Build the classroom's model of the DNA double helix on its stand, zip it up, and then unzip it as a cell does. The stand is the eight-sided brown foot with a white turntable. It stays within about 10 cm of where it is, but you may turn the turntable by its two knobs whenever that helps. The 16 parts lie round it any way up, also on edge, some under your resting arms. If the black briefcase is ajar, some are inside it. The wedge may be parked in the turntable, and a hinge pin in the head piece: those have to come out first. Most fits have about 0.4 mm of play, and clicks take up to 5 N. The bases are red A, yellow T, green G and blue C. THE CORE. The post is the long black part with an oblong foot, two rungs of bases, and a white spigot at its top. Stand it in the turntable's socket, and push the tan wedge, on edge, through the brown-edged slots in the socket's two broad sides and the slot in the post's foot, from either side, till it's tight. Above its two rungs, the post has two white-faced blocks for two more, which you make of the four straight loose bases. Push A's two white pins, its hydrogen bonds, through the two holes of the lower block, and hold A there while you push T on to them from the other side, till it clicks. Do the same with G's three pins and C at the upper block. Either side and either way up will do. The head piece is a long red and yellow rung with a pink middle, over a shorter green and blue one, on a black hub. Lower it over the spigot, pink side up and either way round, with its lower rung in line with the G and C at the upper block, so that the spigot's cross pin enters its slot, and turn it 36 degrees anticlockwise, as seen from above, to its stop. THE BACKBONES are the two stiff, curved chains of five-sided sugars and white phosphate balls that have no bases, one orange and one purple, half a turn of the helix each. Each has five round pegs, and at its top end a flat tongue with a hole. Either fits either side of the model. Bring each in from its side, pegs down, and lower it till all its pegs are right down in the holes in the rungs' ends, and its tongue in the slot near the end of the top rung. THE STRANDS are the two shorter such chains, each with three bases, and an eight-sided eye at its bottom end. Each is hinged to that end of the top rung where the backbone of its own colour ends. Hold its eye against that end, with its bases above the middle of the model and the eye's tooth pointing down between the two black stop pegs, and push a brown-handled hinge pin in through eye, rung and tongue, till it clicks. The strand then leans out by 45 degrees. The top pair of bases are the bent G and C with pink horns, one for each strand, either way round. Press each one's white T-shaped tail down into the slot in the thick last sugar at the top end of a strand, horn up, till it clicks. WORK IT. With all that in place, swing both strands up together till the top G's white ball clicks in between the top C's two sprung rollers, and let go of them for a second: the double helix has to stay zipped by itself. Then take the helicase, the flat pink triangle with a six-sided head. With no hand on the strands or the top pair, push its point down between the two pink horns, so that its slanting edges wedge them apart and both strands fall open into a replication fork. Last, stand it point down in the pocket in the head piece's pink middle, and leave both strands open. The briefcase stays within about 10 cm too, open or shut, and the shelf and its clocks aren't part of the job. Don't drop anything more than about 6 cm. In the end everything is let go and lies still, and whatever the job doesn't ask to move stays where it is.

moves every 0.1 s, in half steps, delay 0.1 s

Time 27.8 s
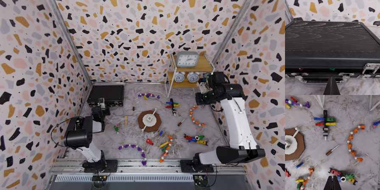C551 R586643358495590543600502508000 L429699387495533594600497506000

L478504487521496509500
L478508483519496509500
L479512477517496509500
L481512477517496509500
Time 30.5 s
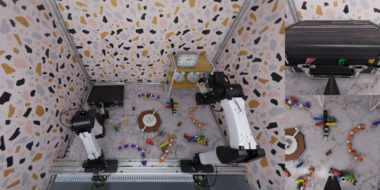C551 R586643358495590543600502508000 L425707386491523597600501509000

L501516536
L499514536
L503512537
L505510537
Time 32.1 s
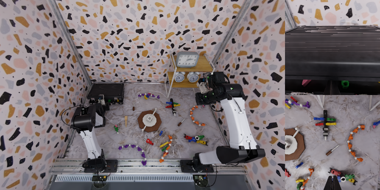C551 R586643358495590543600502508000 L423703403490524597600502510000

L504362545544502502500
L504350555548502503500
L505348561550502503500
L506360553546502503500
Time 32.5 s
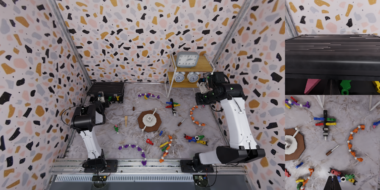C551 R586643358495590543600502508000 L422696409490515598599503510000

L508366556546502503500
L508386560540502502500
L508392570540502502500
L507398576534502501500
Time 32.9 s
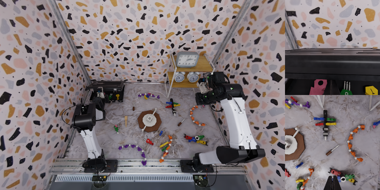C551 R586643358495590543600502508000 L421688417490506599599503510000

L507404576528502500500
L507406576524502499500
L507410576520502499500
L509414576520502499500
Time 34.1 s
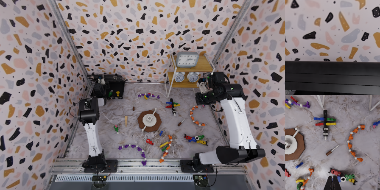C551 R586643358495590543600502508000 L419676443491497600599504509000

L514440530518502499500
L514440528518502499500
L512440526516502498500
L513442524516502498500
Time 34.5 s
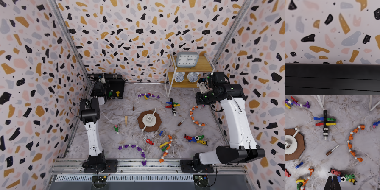C551 R586643358495590543600502508000 L419676446491496600600504509000

L513442524516502498500
L514444518516502498500
L514444514516502498500
L515446508516502498500
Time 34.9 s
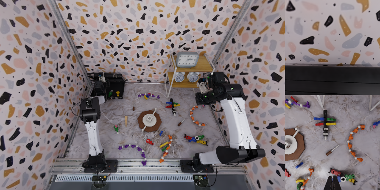C551 R586643358495590543600502508000 L419675449491496599600504509000

L515446508516502498500
L515446508516502498500
L515446508516502498500
L513448506514502498500
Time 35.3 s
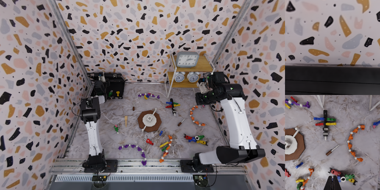C551 R586643358495590543600502508000 L419675450490495599599503510000

L514452502514502498500
L512454500514502500500
L508460499512502500500
L504464499512502502500
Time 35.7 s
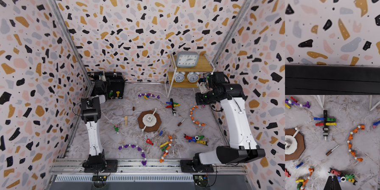C551 R586643358495590543600502508000 L421673450491494599600502509000

L501466496510502501500
L499470496510502501500
L499474496508500501500
L496478497506500501500
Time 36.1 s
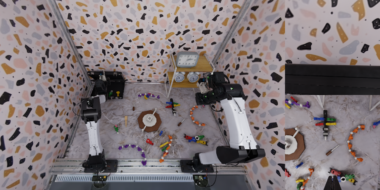C551 R586643358495590543600502508000 L421671450492491599600502509000

L496480497
L496484497
L496484497
L496484497
L496484497
L496484497
L496486497
L496486497
L496486497
L498486498
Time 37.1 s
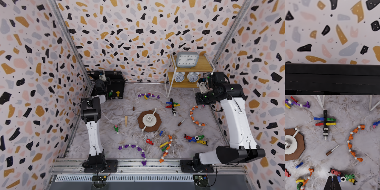C551 R586643358495590543600502508000 L421671450492490599600502508000

L498490498
L498490498
L498492500
L500496500
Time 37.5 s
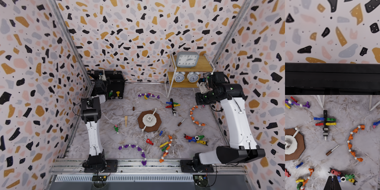C551 R586643358495590543600502508000 L421669450492489599600502508000

hold
hold
hold
hold
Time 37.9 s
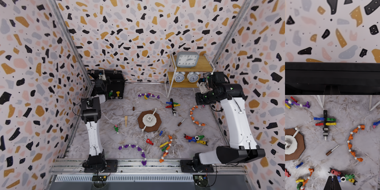C551 R586643358495590543600502508000 L421669450492489599600502508000

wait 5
L500498488502500500500
L501492476506500501500
L503494464
L504500456
L504506456
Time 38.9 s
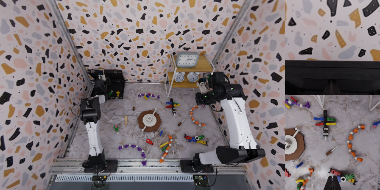C551 R586643358495590543600502508000 L422667447492488599600502508000

L506514458
L505564464488500498500
L503634476468502495500
L503700476446502494500
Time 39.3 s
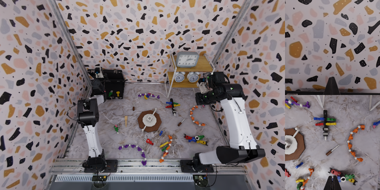C551 R586643358495590543600502508000 L423645437493465593600503509000

L504728470432502494500
L500762488404502494500
L495782509383502495500
L491798509361504494500
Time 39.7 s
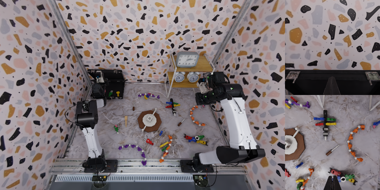C551 R586643358495590543600502508000 L424656434493479598600503508000

L491816493347506494500
L494802455346508492500
L499786421346510490500
L504752400358510490500
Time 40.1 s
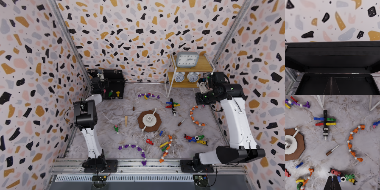C551 R586643358495590543600502508000 L421674438493527596600506506000

L506720386368508489500
L509688384387508488500
L510666386401506488500
L510656392413506489500
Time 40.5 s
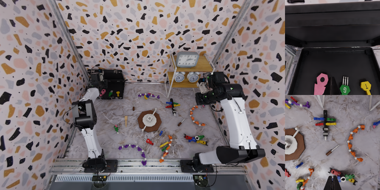C551 R586643358495590543600502508000 L420679434495554584600505503000

L510648400423506491500
L511646413433506490500
L511642423441506491500
L510636433447504492500
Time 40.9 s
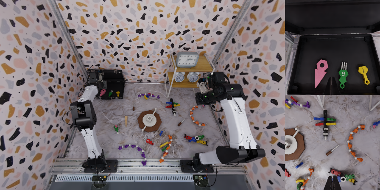C551 R586643358495590543600502508000 L420681428496566575600504501000

L509630439451504493500
L508626443454504493500
L508626443454504493500
L508622447456504494500
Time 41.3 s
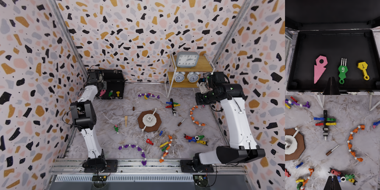C551 R586643358495590543600502508000 L420683427497569572600504500000

L509614451461502492500
L508600459467502493500
L509568469475500494500
L505528482488500498500
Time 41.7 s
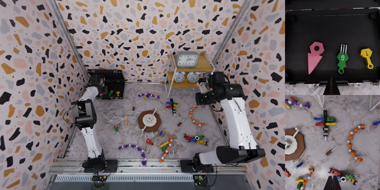C551 R586643358495590543600502508000 L421695421500579561600502499000

L501500494
L500490502
L500490502
L500490502
L500490502
L500490502
L500490502
L500490502
L500490502
L500490502
L500490502
L499488504
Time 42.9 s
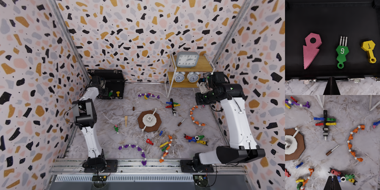C551 R586643358495590543600502508000 L421699419500582558600501498000

L499490504
L499492504
L500494502
hold
hold
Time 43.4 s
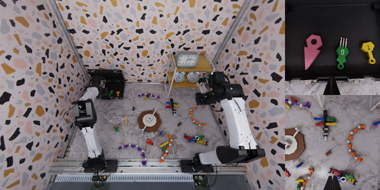C551 R586643358495590543600502508000 L421698420500581559600501499000

hold
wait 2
L497526481476500499500
L496554461452500499500
L493566465442500498500
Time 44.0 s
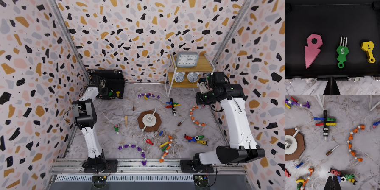C551 R586643358495590543600502508000 L421696419499582557600501499000

L495592463434500496500
L496604473438500497500
L494594487446502496500
L493576505470502498500
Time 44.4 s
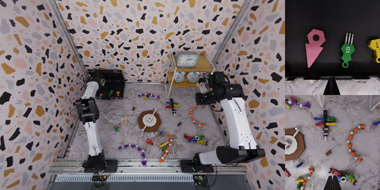C551 R586643358495590543600502508000 L418702423499592539600501500000

L496564514488502498500
L503568494490502499500
L503572492490502499500
L504576488486502498500
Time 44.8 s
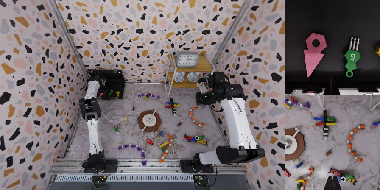C551 R586643358495590543600502508000 L418707425499593537600501500000

L503564490490502499500
L503554494492502499500
L503554490490502499500
L501538490496502499500
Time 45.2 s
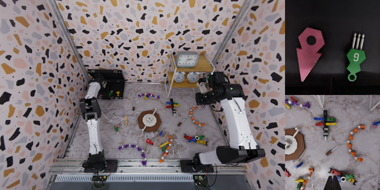C551 R586643358495590543600502508000 L418710424499593536600501500000

L500532488502502500500
L502526472
L502500472504502501500
L502498460
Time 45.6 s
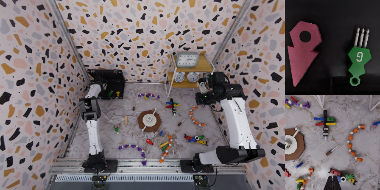C551 R586643358495590543600502508000 L418714423499593537600501499000

L503510452494502499500
L502518448490502499500
L502524442488502498500
L502530434484500498500
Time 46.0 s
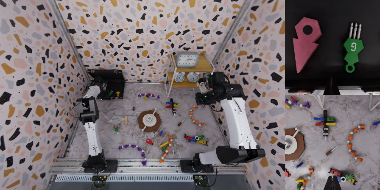C551 R586643358495590543600502508000 L419711418498591542600503499000

L502534428482500495500
L501528436484500496500
L500512445490500499500
L501500454
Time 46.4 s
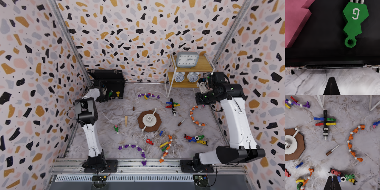C551 R586643358495590543600502508000 L420716407499594533600501499000

L500498456496500499500
L498502469
L496506483
L496488499502500498500
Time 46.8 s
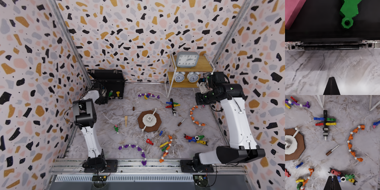C551 R586643358495590543600502508000 L421714403499594533600501499000

L497468506507500497500
L497448506514502498500
L495434505522502499500
L497434495527502498500
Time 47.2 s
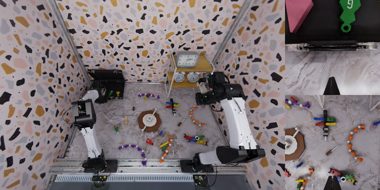C551 R586643358495590543600502508000 L420708404499592540600502499000

L498442486525502497500
L500470488517502496500
L500490498508502497500
L501506504
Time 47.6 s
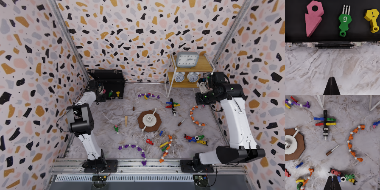C551 R586643358495590543600502508000 L420699402498587550600502500000

L504514501
L502516498
L503516496
L503516496
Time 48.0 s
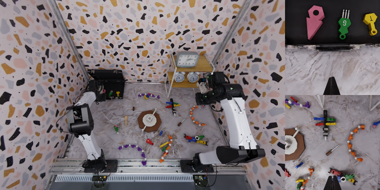C551 R586643358495590543600502508000 L420698402498586551600502500000

L503516496
L500514498
L500514498
L500514498
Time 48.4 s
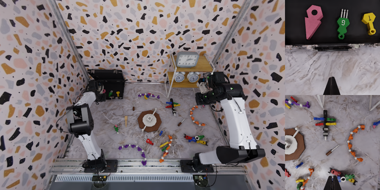C551 R586643358495590543600502508000 L420699402500586551600501499000

L500512498
L500508498
L500504498
hold
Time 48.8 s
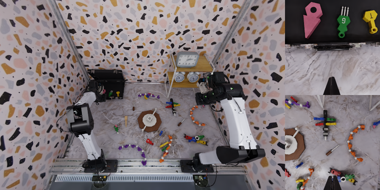C551 R586643358495590543600502508000 L420700402500586550600501499000

hold
L498508498490468482522
L499514496483438465522
L497512506480416455515
L496502516483404453500
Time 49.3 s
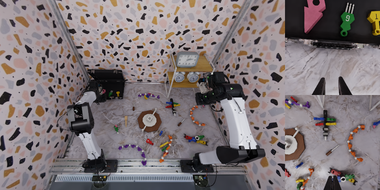C551 R586643358495590543600502508000 L420703402501589546599493513022

L495496521484402455500
L497496522484402459500
L497500518483408463500
L500502514485412465500
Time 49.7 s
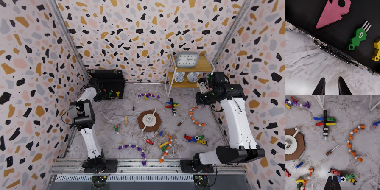C551 R586643358495590543600502508000 L419703407502592540580475555022

L499502510484418469500
L501502510486422474500
L501502508485428478500
L503504507485432480500
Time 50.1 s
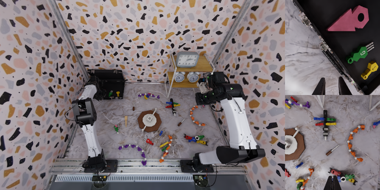C551 R586643358495590543600502508000 L418705410502594535549468581022

L505504505486438482500
L507502505488444484500
L507502505490452488500
L507500509493458491500
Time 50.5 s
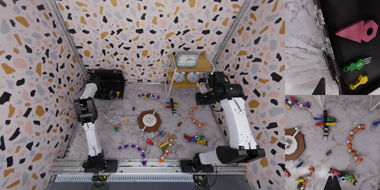C551 R586643358495590543600502508000 L418706413503595531518469593022

L507500507493466493500
L505498505495472495500
L506496501494480499500
L507496497494488501500
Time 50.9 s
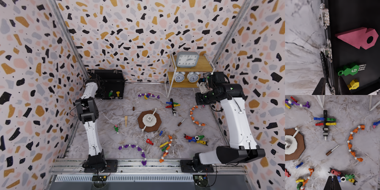C551 R586643358495590543600502508000 L418706415503595531505469595022

L507496495495492503500
L507496495495494503500
L507498495495496503500
L507498495495496503500
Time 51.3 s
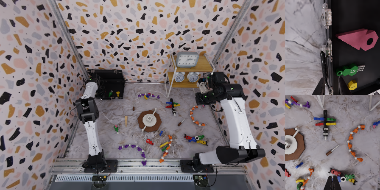C551 R586643358495590543600502508000 L418706415502595530502470595022

L505496497
L502496498
hold
hold
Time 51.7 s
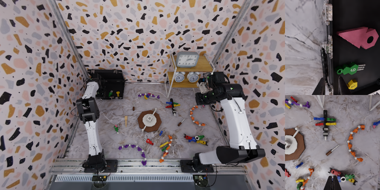C551 R586643358495590543600502508000 L419705415501596529501471596022

hold
hold
hold
hold
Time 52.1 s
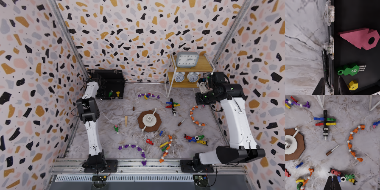C551 R586643358495590543600502508000 L419706415500596529501471596022

hold
L499508510504502501500
L499518518506500501500
L500528516
L500534512
L503534505500502500500
L504532503
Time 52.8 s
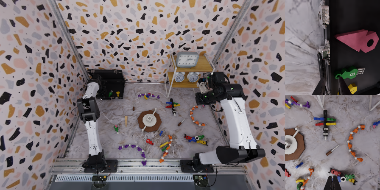C551 R586643358495590543600502508000 L418708417500595530501470595022

L504528503
L504528501498502500500
L506530499496502499500
L507528497
